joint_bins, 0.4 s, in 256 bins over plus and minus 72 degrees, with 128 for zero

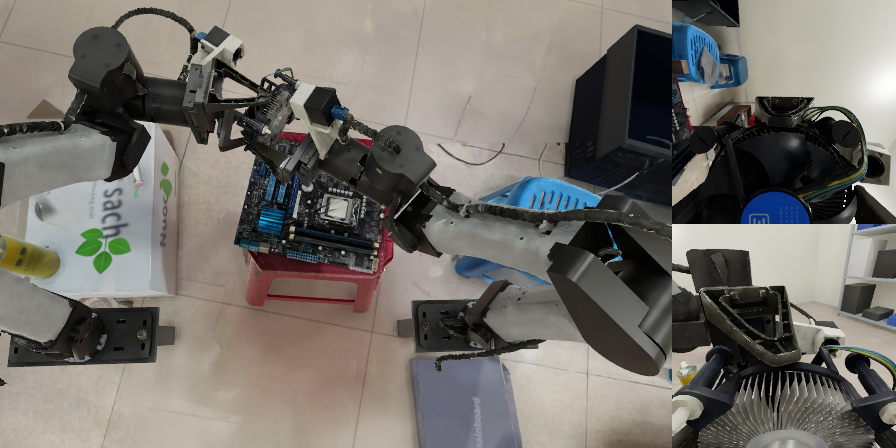R joints 46 87 30 56 -12 0, 272 22 670, 53 85 -3, 85 -53 -1, 88. L joints -20 99 41 56 77 -90, 273 32 671, -13 -99 0, 2 -1 100, 93. Camera -6 -1 1219, 23 -10 -97, -3 -99 10

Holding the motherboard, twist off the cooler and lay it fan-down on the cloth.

110 103 115 103 126 143 196 142 118 115 133 121 125 255
